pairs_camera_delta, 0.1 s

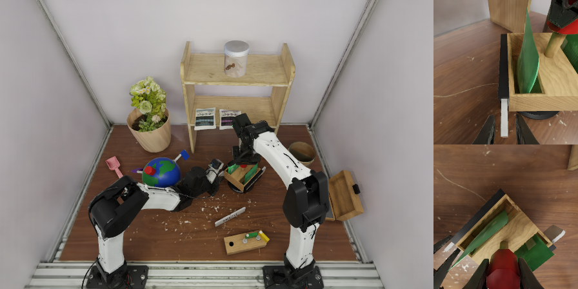R 112 73 888, -1 43 90, 100 -2 2, 30. L 12 139 937, 62 -21 75, 71 55 -44, 25. Camera 883, 0 -64 -77

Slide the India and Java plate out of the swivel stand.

R: position x=+0 y=+0 z=+0 rotation rx=+0.0 ry=-0.1 rz=+0.1 grip=-16 | L: position x=+2 y=-5 z=-3 rotation rx=+0.5 ry=+0.9 rz=-1.4 grip=+1
